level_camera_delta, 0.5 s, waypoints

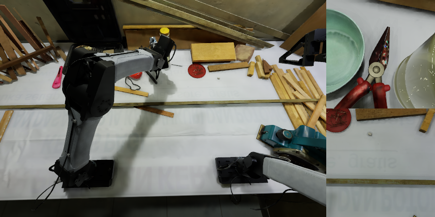R 362 217 225, 0 88 48, 100 -1 3, 95. L -32 499 475, -7 73 68, 98 -8 19, 11. Camera 539, 0 93 36, 100 0 0

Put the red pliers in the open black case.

R500500500 L501502501500500500489
